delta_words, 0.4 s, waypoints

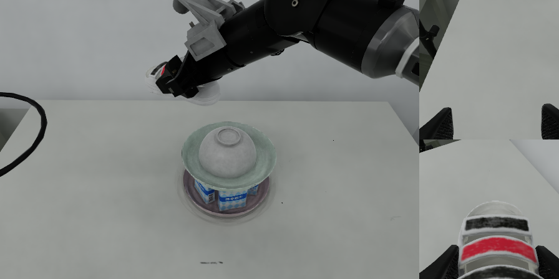R -50 252 393, -66 62 42, 51 -4 86, 51. L -339 315 245, -19 71 68, 96 -1 28, 60. Camera 527, 0 70 71, 100 0 0

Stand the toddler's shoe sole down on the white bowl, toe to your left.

R right 53 down 63 away 9 tipnear 1 ccw 17 close 22 L right 0 tipaway 0 open 1
